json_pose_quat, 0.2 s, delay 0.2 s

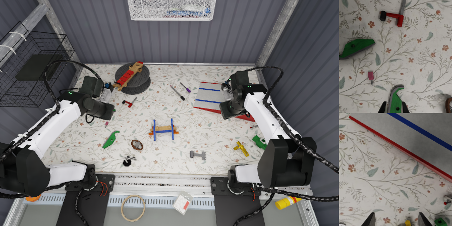R 281 -286 136, 33 1 -94, 26 -96 8, 48. L 270 244 134, 41 -11 -90, -26 -97 0, 17. Camera -189 -47 818, 56 3 -83, 3 -100 -1
{"right": {"position": [0.281, -0.286, 0.136], "rotation": [0.020, 0.976, 0.139, 0.167], "gripper": 0.048}, "left": {"position": [0.270, 0.244, 0.134], "rotation": [0.029, 0.967, -0.127, 0.218], "gripper": 0.017}}

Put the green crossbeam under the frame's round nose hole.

{"right": {"position": [0.256, -0.341, 0.127], "rotation": [0.049, 0.980, -0.044, 0.187]}}
